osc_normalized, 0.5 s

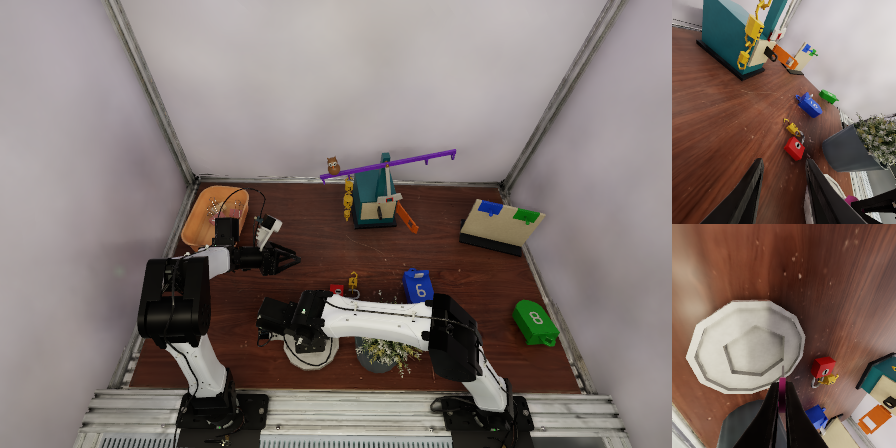R 172 108 75, 38 -1 -92, 92 9 38, 5. L 353 167 112, 23 -92 -30, -74 -37 56, 44. Camera -147 63 894, 62 -1 -79, 0 -100 2

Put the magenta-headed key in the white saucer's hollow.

[-0.115, 0.030, -0.074, 0.053, -0.179, -0.036, 1.00, 0.090, -0.158, 0.279, 0.268, -0.315, 0.154, -0.49]
